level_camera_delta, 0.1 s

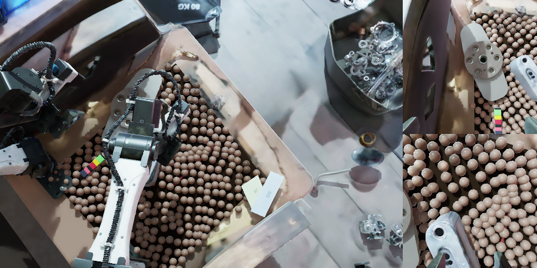R -89 978 197, 21 94 26, 80 -2 -60, 43. L -302 845 260, 40 83 39, 69 0 -72, 93. Camera 1123, 0 98 21, 100 0 0

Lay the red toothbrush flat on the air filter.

R529526485492509504499 L500500500500500500501
